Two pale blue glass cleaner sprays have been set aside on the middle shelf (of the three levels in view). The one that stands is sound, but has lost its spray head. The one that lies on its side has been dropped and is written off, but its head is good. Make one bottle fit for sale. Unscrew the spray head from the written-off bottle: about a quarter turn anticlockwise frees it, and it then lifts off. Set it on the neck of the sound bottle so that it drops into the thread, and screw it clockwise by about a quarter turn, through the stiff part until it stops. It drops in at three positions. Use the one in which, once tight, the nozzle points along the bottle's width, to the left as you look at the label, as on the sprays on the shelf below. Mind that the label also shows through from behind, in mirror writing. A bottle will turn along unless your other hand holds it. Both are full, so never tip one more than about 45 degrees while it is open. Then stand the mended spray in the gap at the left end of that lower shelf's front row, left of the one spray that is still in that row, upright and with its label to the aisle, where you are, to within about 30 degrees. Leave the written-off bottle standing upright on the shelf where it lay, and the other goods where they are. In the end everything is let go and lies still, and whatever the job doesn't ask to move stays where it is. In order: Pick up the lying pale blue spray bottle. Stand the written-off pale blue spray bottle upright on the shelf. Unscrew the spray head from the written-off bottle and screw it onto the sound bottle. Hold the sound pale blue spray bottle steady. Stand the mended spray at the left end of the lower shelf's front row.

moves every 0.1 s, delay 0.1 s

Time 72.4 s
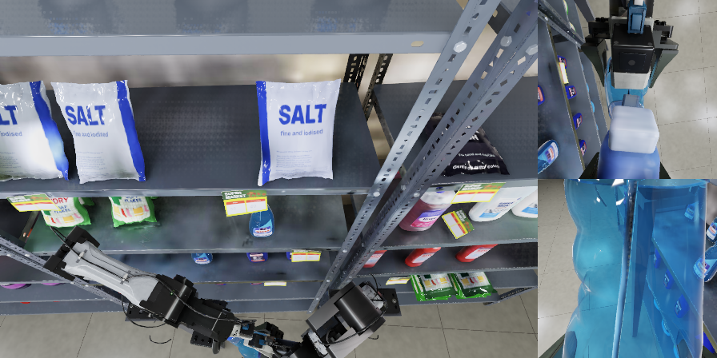C556 R483748274412543521522498598076 L473714277533594488478495402031

R496485500498502505490 L499507500499500498490
R496485500498502505490 L499506501
R495484500498503506490 L498502501
R494483500498503506490 L499500501500499500490
R494483500498503506490 L499498500
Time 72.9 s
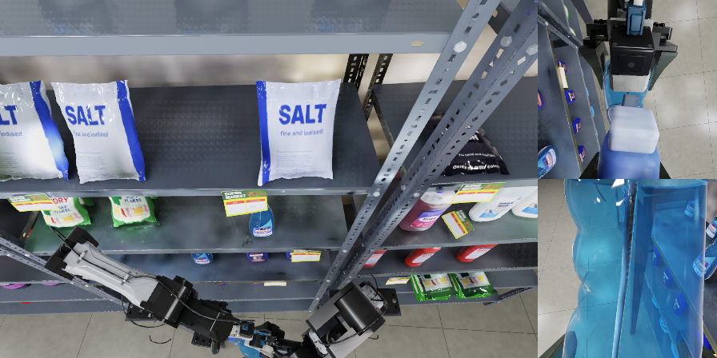C556 R483749274413544520521498598076 L473715277536593488478495403031

R494483500498503506490 L500496500
R494483500498503506490 L500496500
R494483500498503506490 L500496500
R494483500498503506490 L500496500
R494484500498503506490 L500496500
R494485500498503506490 L500497500
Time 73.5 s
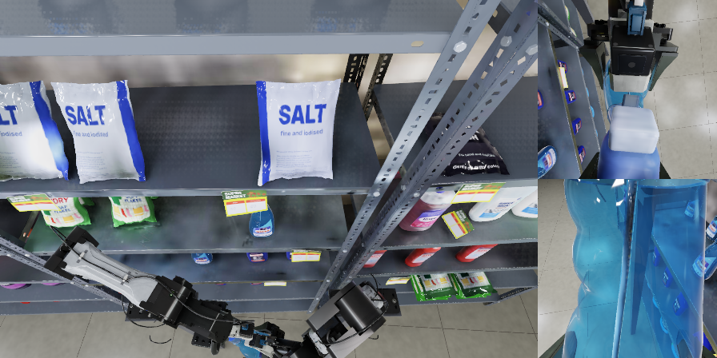C556 R483749274412544520521498598076 L474714277536592488479495402031

R494486501498503505490
R494487501498503505490
R494487501498503505490
R494487501498503505490 L501501500502503500490
R494487501498503505490 L502503500504507500490
R494487501498503505490 L502505500508515499490
R494487501498503505490 L503507500511523498490
R494487502499503505490 L503508499515532497490
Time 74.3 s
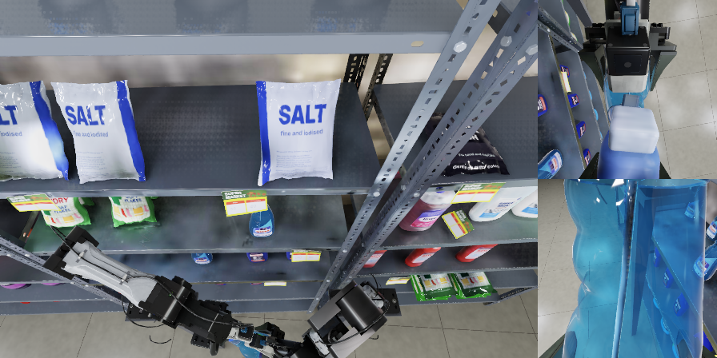C556 R483748273412544520521499598076 L474714276537592488469500405031

R494488502499503505490 L503510500518539496490
R495490502499502504490 L502509500521544495490
R495491503499502504490 L501509501523548495490
R495491503499502503490 L499507502524550495490
R494491502499502504490 L497505502524551496490
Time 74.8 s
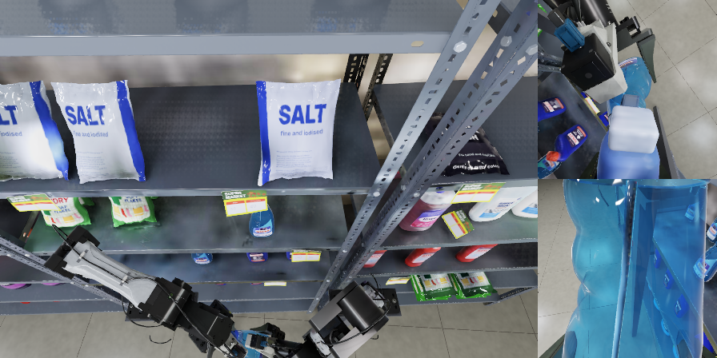C556 R483748273412543520521498598076 L475714275539592489429522433031

R493490502498502504490 L496503501523550496490
R494491502498502504490 L495501501522548496490
R494492502498502503490 L495500501520544496490
R494492502498502503490 L494499501519541497490
R494493501498502503490 L495500500517538497490
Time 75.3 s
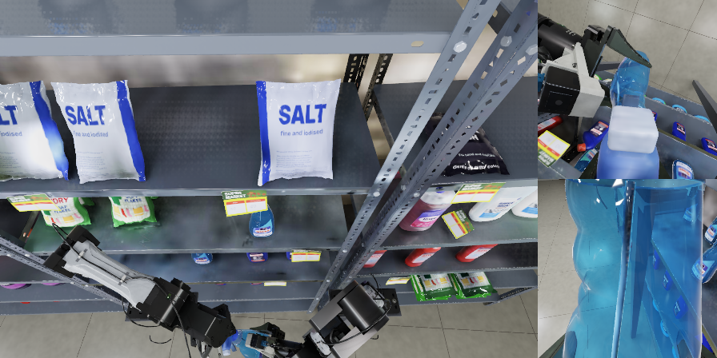C556 R483747274412542522523498597076 L473714275539592491409537482031

R494494499497501503490 L496501499516537497490
R494495498497500502490 L496502498515535498490
R494496497496500502490 L497502498514533498490
R494496497496499502490 L497502498513532498490
R494497496496499502490 L497503498512530498490
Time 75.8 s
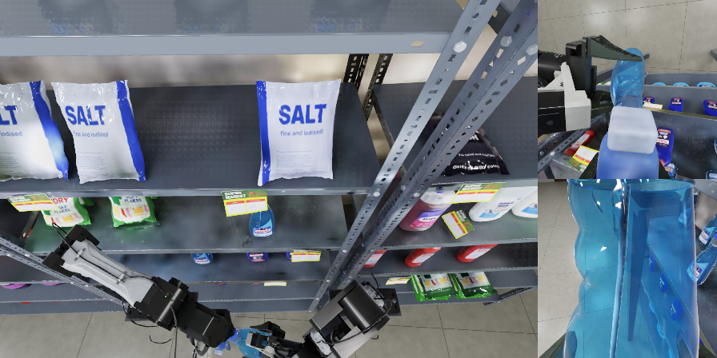C556 R483746275412540524524496597076 L472713275540591493410540516031

R494497496496499501490 L497503497512529498490
R495498495495499501490 L498503498512528498490
R494498494494498501490 L497504497511529498490
R493498491493496501490 L500500500500500500490
R493499488492495501490 L500500500500500500490
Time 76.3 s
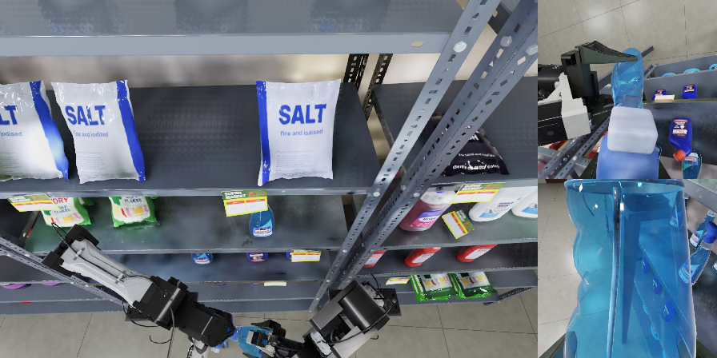C556 R484745277412539528528494596076 L472713276541591495414540531031

R493499487492495501490
R494499490494496501490
R494499491494496501490
R494499491494496500490
R494499491494496500490
R494499491495496501490
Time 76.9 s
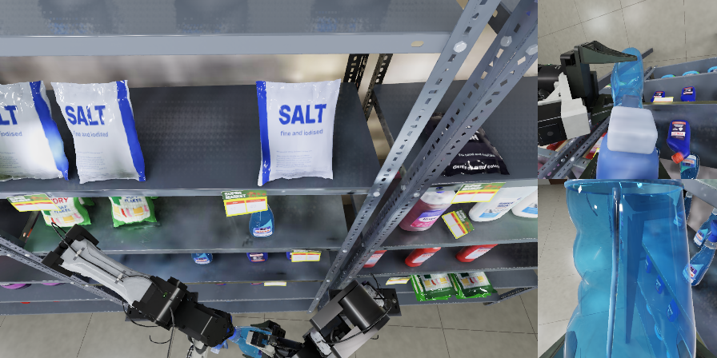C556 R483745276412539526526496596076 L472713276540591493413541528031

R494499491495496501490
R494499492495496501490 L501500500502503500490
R494500492495496500490 L501500501502503500490
R494500492495497500490 L501500501502503500490
R494500492495497500490 L501500501502503500530
R494499492495497501490 L501500501502503500530
R494500492495497500490 L501500501502503500523
R498510495498496497490
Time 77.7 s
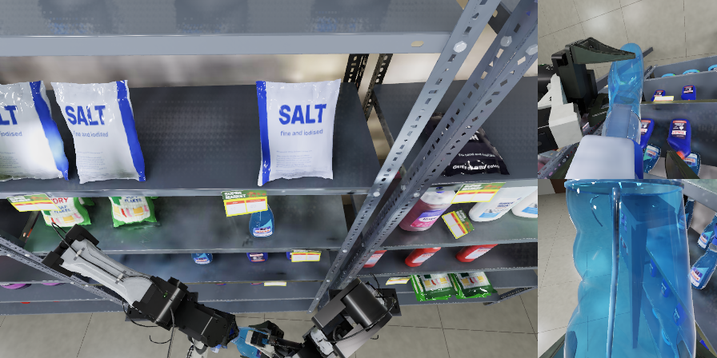C556 R481741274410535524527503596076 L472713276540591494414540531060

R502516498500496494490
R502518498501496494490
R503518498501496493490
R503519499501496493490
R503519499502496493490 L495487500
R503519500502497493490 L490476501
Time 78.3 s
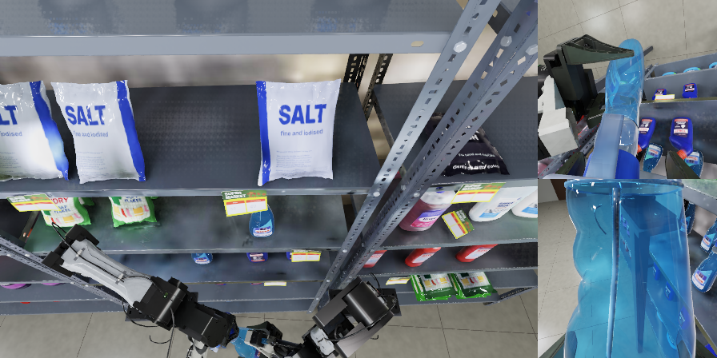C556 R481740274409535524527504596076 L471714277539592495413538532060

R504519501502497493490 L487462503498497497500
R504519501503497493490 L487452503495495494500
R505519500503497493490 L492463502495495494500
R505519501503497493490 L492469508493489493500
R505520501503497492490 L488472515492483493500
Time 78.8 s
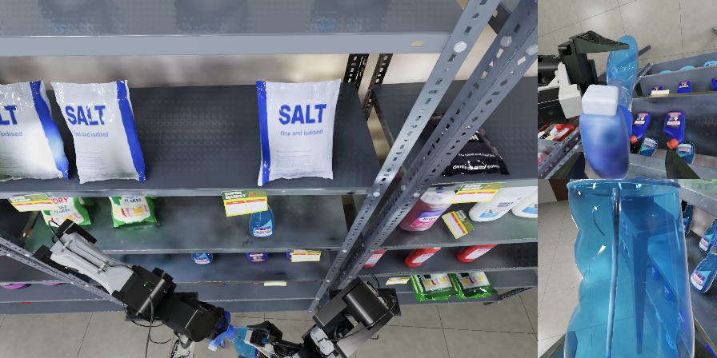C556 R481740274409534525528503596075 L465703279540592495413539529060

R506520501503497492490 L488471520490477491500
R506520501503497492490 L490472522489474489500
R506518501503497493490 L491479524489472490500
R506518501503497493490 L491482525489472490500
R506519501503497493490 L491485525489472490500
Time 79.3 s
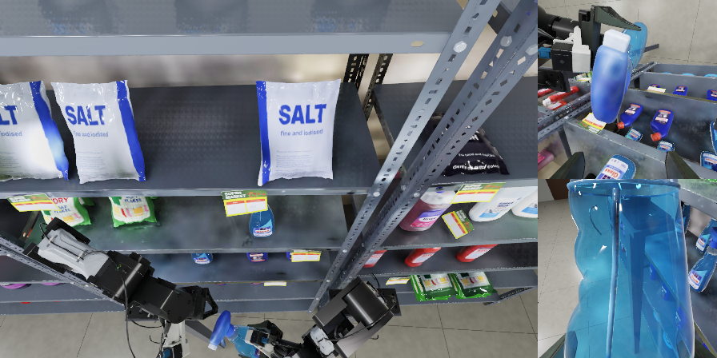C556 R481740275410534526529502596075 L460695287551586498414551500060

R506519501504497493490 L490488525490472491500
R507519501504497493490 L489492524490473492500
R507519501504497492490 L488494524490473492500
R499511512506502495490 L487496523490474492500
R492503522507507499490 L487499522491475494500
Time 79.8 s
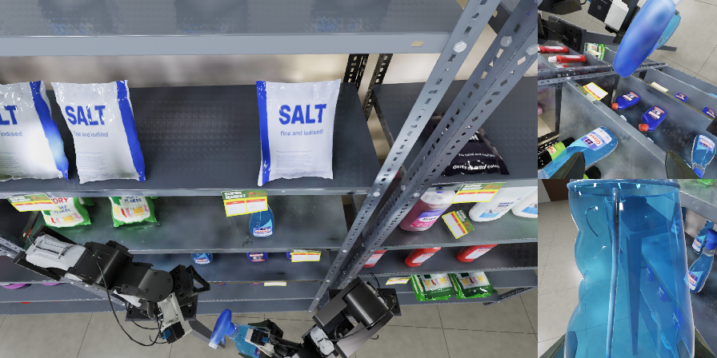C556 R481740276410534529531501595075 L457689296562578505427560467060

R489500522507507500490 L489502517493480496500
R485496526508510501490 L489503516493480496500
R484496528509511500490 L488503517493479495500
R485498525508510499490 L489503516493481495500
R485498528508510498490 L489503517493480495500
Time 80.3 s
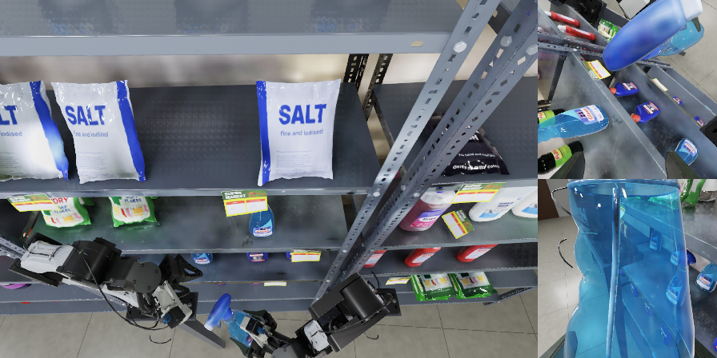C556 R475732287414522547548501588075 L453688302565575514441561447060

R484498529508510498490 L488504517493480495500
R484499528508510498490 L489504514494482495500
R483499529508510497490 L488504514494482495500
R483502530508510495490 L488504515493481495500
R484505529507509494490 L488503514493481494500
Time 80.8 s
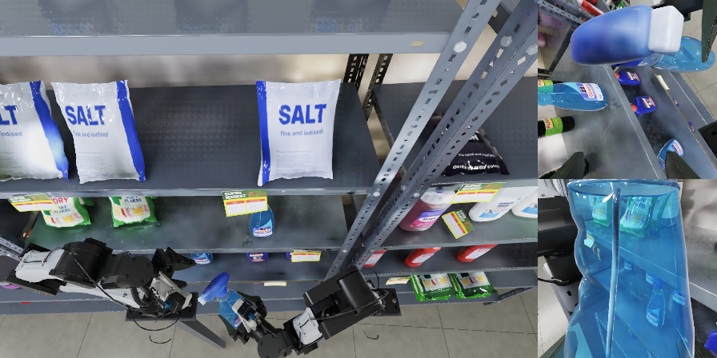C556 R469722299424512564565501576075 L449688307567571522459560432060

R483505531507510494490 L487504514494481494500
R482505531507509494490 L487505513494482495500
R481506532506509493490 L487505513494482495500
R481508533506509492490 L487505512494482494500
R481509533506509491490 L486505512494481494500
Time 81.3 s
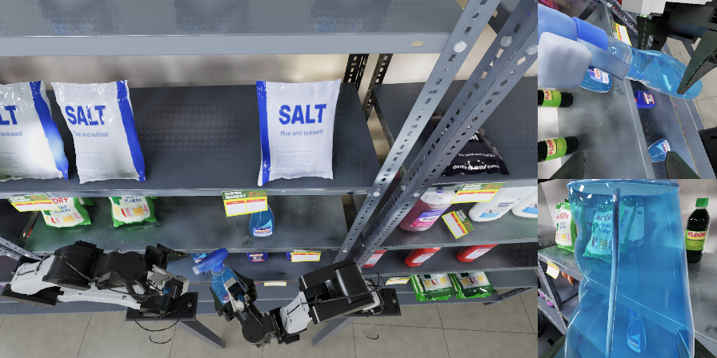C556 R465713314440505580580504559075 L445688312566568531479557421060

R480510533506508490490 L486505512494482494500
R480509535505508490490 L487505510493483494500
R480509536505507490490 L487505510493482494500
R479509536504507490490 L487504511493481493500
R479511536504506490490 L487505511494481493500
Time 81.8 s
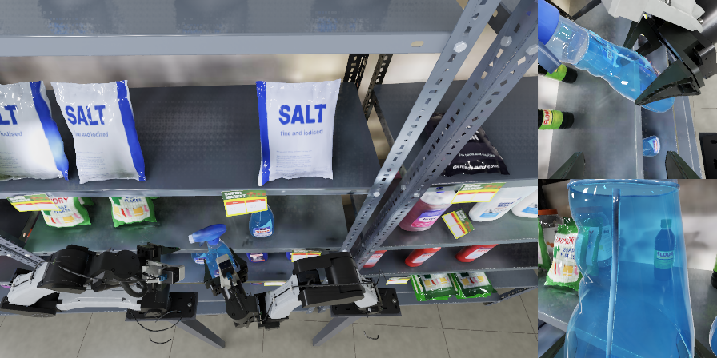C556 R462706330460501592592504540075 L441688316564565540500552415060

R478511537504506490490 L486506511494481493500
R478512537504505489490 L485505511494481493500
R479513539503505489490 L485505511494481493500
R479513540503504489490 L485505511495480492500
R478514541502504490490 L485505511495479492500
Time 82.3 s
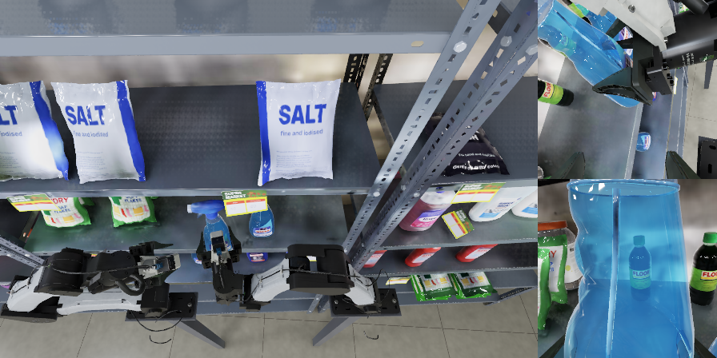C556 R461700346481498598598506519075 L436689320560563549522546414060

R477522542502502489490 L484506510495479492500
R477530543502501489490 L484506510494478491500
R477533534502498488490 L485506508495482492500
R477538525501494488490 L484506508495480492500
R476540518501490489490 L482506509494477491500
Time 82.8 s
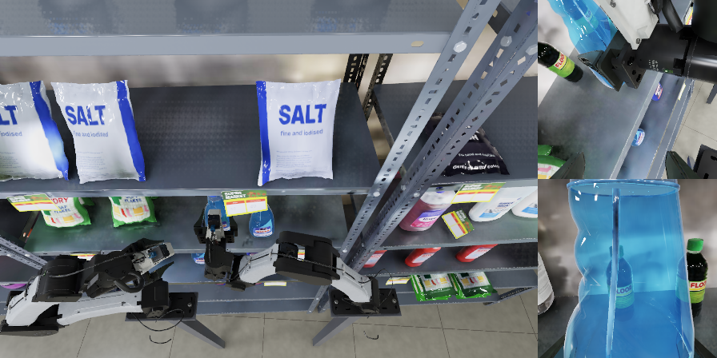C556 R461702361497498600600504503075 L431689323554561558545537419060

R475542512501489490490 L485506507496482493500
R475543510501488490490 L491505505497488495500
R475540508501487490490 L494504503499493497500
R475537507501487490490 L495504502499495499500
R475534506501487491490 L496504502500496499500
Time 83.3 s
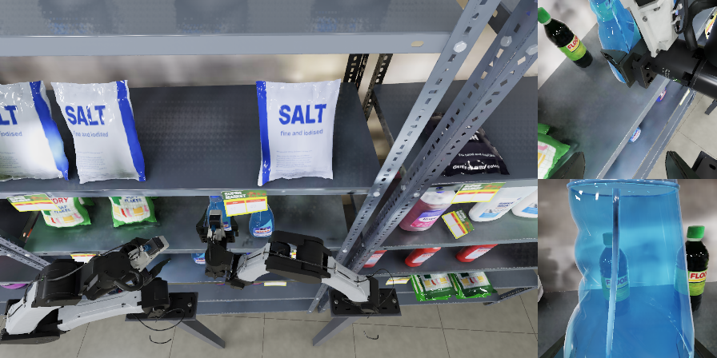C556 R461709363498498600600504502075 L429690324549561563557532424060

R476534505501487490490 L496504502500496499500
R476531505501487490490 L496504502500497499500
R476531505501487490490 L496503501500497499500
R476531505501487490490 L496503501500497499500
R477533505501487490490 L497503501
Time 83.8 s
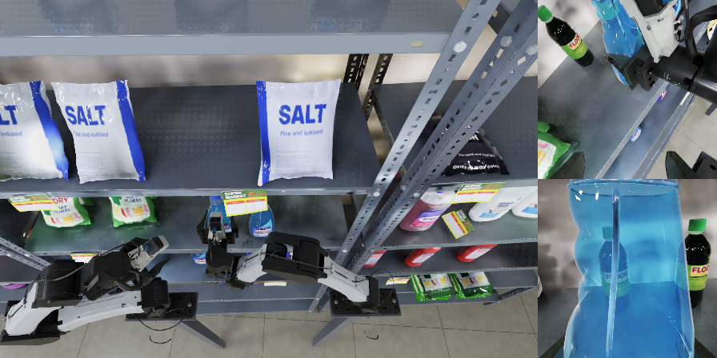C556 R460711363498498600600505502075 L428690325548560563558532425060

R477533505501487490490 L497503501
R477530505501487490490 L497503501
R477527505501487490490 L497503501
R477525505501487490490 L497503501
R477525505501487490490 L497503501
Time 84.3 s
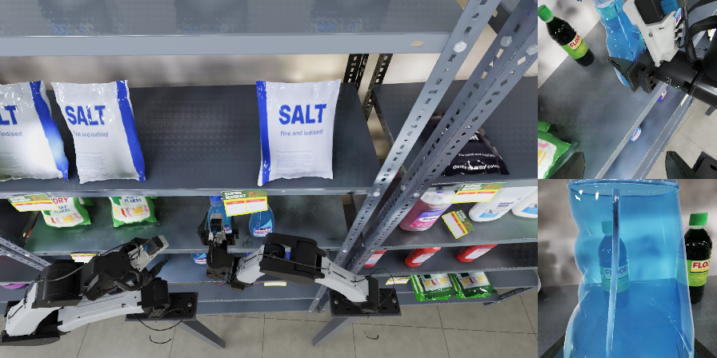C556 R460714363498498600600504502075 L428690325549560563558531425060

R479522504501488491490 L497503501
R480519503501488492490 L498503501
R480517502501488493490 L499502501
R481517502501488493490
R481517502501489493490
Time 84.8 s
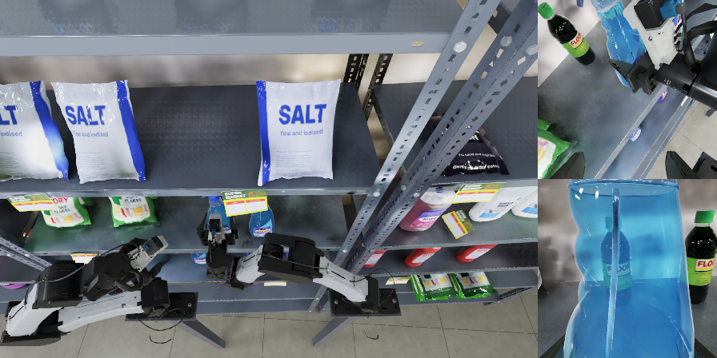C556 R459715363497498600600502503075 L428691325548560564559531426060

R481517502501489493490
R481521502501489493490
R482524502500489493490
R482527502500489493490
R482524502501489493490
R482525502501489493490
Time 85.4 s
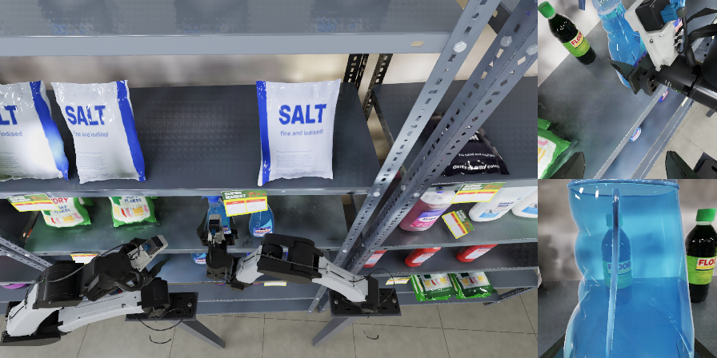C556 R459717363497498600600501503075 L428691325548560564560531426060

R482524502501489493490
R482524502500489493490
R483524502500489493490
R483524502500489493490
R483524502500489493490
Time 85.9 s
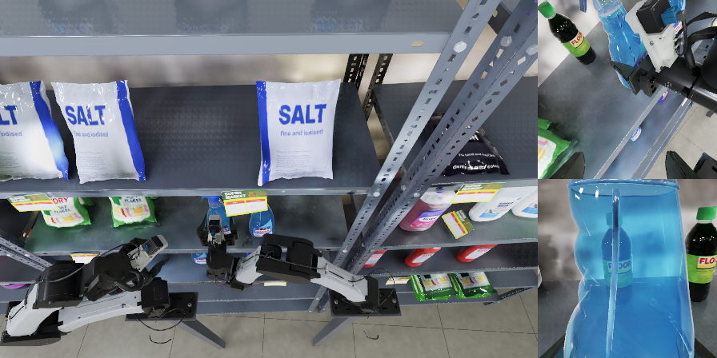C556 R459717363497497600600502503075 L428691325548560564560531426060

R483524502500489493490
R483524502500489493490
R483524502500489493490
R483523502500489493490
R485523501500489494490
R487523500500490494490
R489522500500491494490
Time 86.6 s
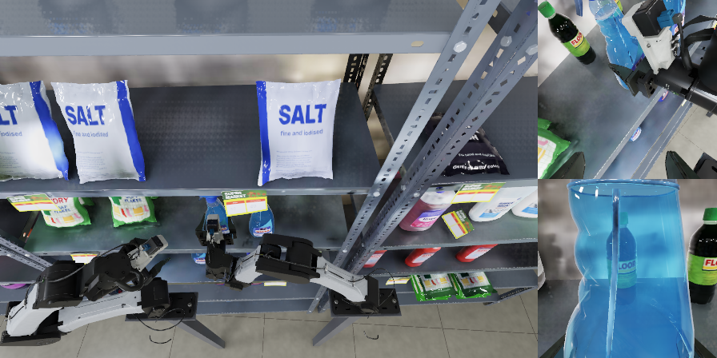C556 R457717364494497600600501506075 L428691325548560564560531426060

R490523500500491495490
R490522500500492495490
R490523500500492495490
R490523500500492494490
R491523500500492495490
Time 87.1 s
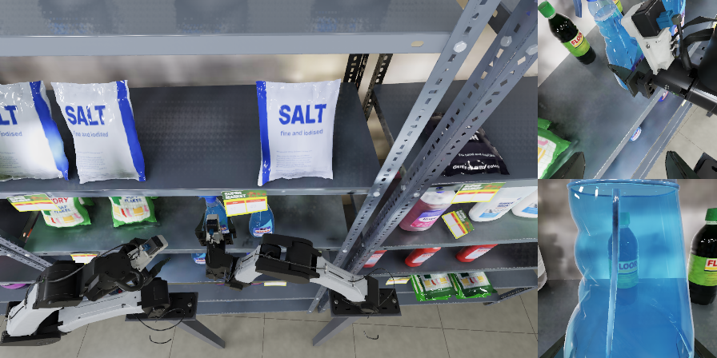C556 R457717364494497600600500506075 L428691325548560564560531426060

R491523500500492495490
R491523500500492494490
R491523500500492494490
R491522500500492494490
R491523500499492494490
R491523500499492494490
R491522500500492495490
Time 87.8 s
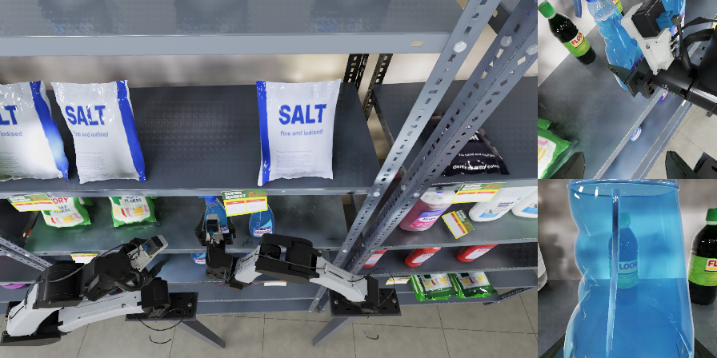C556 R457717364494497600600500506075 L428691325548560564560531426060

R492522499500492495490
R492522499500492495490
R492523499499492495490
R492522499499492495490
R494517500500494496518 L500500500500500500532
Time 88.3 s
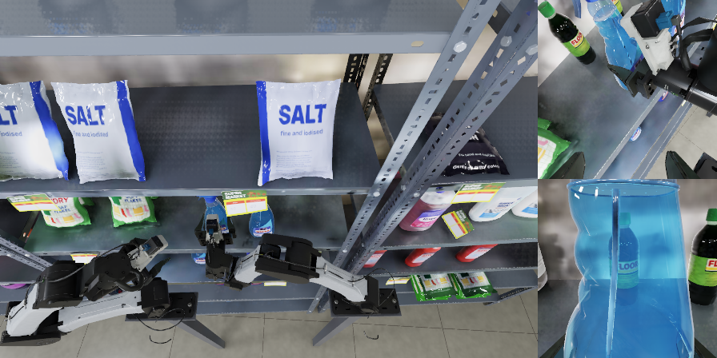C556 R457717364494497600600500506075 L428691325548560564560531426060

R496512500500496497518 L500500500500500500532
R496512500500496497515 L500500500500500500515
R496513500500496495500
R498504488500496496500
R501495477500496496500 L500499500
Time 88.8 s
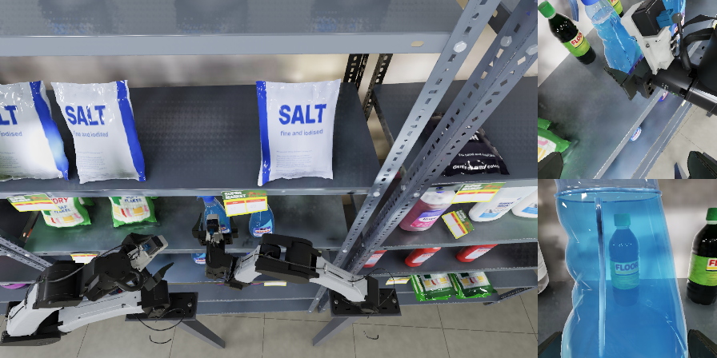C556 R457717364494496600600503506091 L428691325548560564560531426092

R501494477500497495500
R501494466500496494500
R501496459500496494500
R506489462500494489500
R510479469501492485500 L500499500501500501500
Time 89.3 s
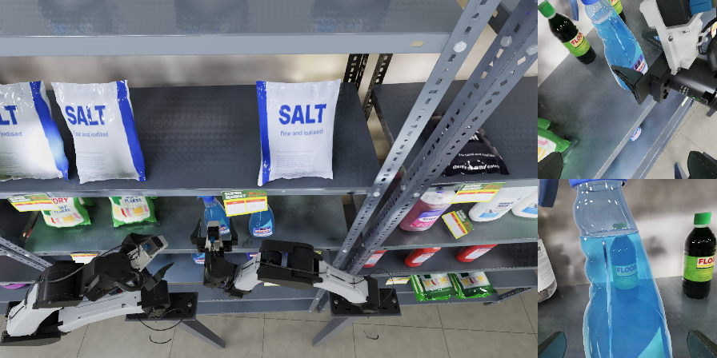C556 R458712353494497600600506506091 L428691325548560564560531426092

R516468481501492485500
R519465487500492486500
R512479490500493488500 L502499499
R512484488500493492500 L513501509501496498500
R515489487499492489500 L524502519502489495500
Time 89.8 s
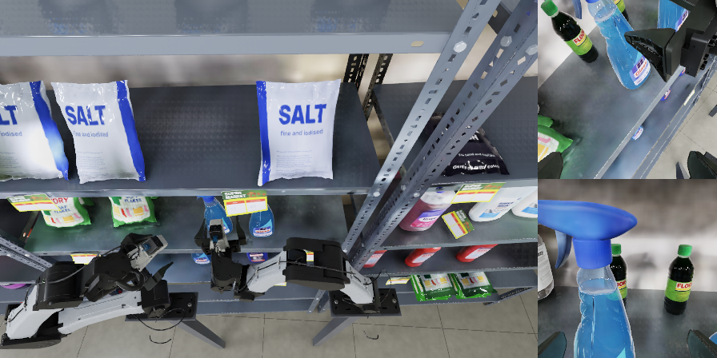C556 R465696350492498600600496508091 L428691326547559566561532428092

R512495488499493489500 L521503519502488497500
R516487488499493494500 L521506521502485498500
R520489488498493493500 L524506523504482495500
R526490487497492491500 L528509524505478494500
R528487487497492494500 L527509524507475492500
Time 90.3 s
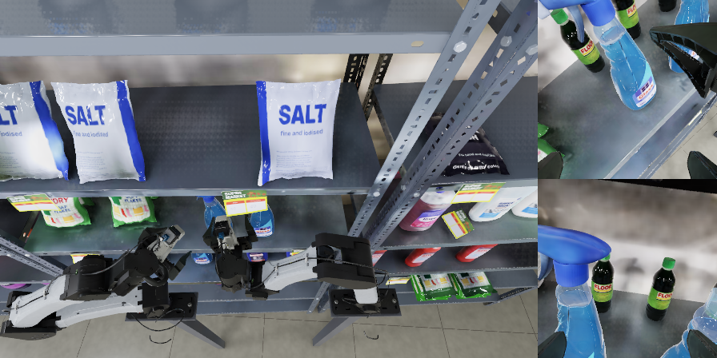C556 R475689348490502599598480511091 L440694334538555574573530439092

R529489488496491498500 L522508523509473489500
R532486490496492501500 L520508521511474488500
R537487492495492504500 L518510518512476487500
R538502492494491498500 L516511516513477487500
R521516492495491495500 L507506511510483490500
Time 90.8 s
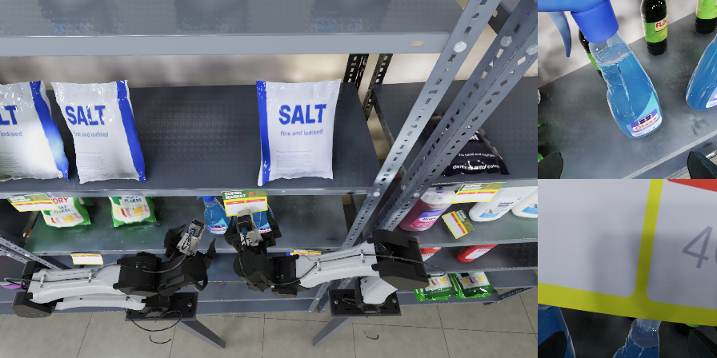C556 R492679346486506599596478515091 L451699341520543588591525468092

R520519492494491496500 L506506509510485490500
R525523492494490493500 L509507509512485488500
R521522492494490494500 L507507507510487491500
R523521494493490496500 L505511508511487492500
R526527495491490492500 L507510509513487487500
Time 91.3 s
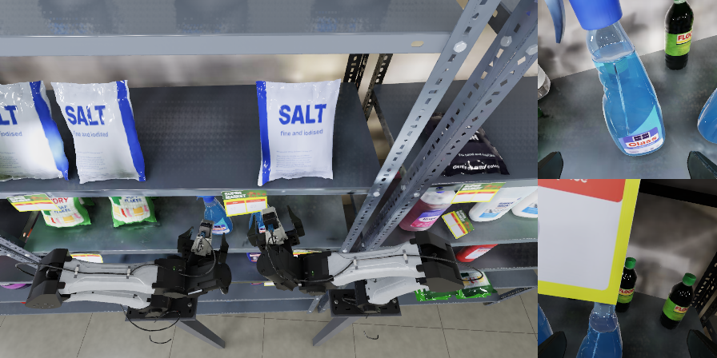C556 R504678345481511598596479521091 L454704344506532595597518487092

R520528496492491492500 L504508507511489490500
R521527497490492495500 L500509508512489492500
R527533499488492492500 L502507509514489490500
R523533499489493493500 L499507508512491493500
R523532498489493495500 L495503507508493497500
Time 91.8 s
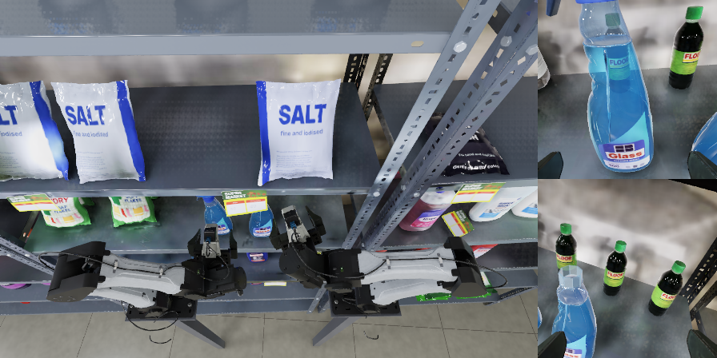C556 R518680345476520595593477528091 L458710347498519598600507501092

R524537496488493491500 L495499507505496499500
R526539496488494490500 L496499507504497501500
R520535495488494493500 L495500505502499505500
R515534494490494493500 L494500504502499507500
R511534493490494492500 L495499504501499506500
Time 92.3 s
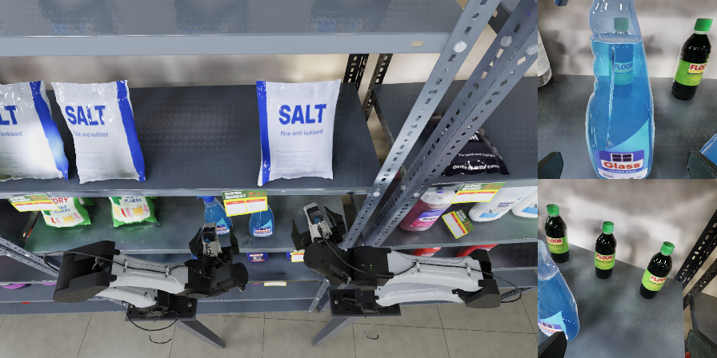C556 R529684345474530592592479533091 L458710349496516599600501504092

R508532494491495492500 L496500503501499505500
R506530495492496492500 L497499503501500504500
R506529495493496492500 L497500502501500503500
R506528495494496492500 L496500502500500505500
R506528495494496492500 L497501502500500504500
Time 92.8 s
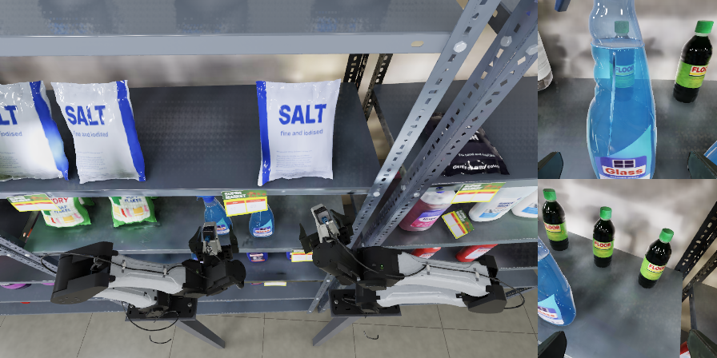C556 R534687344473534590591479535091 L457710350495515599600504504092

R506528495494496492500 L498500502
R504528496494496492500 L498501501
R502526496494496492500 L498501501
R500526496495496491500 L498501501
R499525496496496491500 L498501501
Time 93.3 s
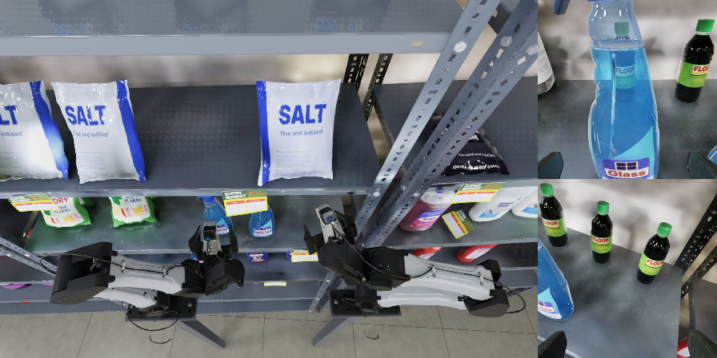C556 R536688344473536589591480536091 L457709351495514599600505504092

R498524496496497492500
R498524496496497492500
R498524496496497492500
R498524496496496491500
R498524497496496491500
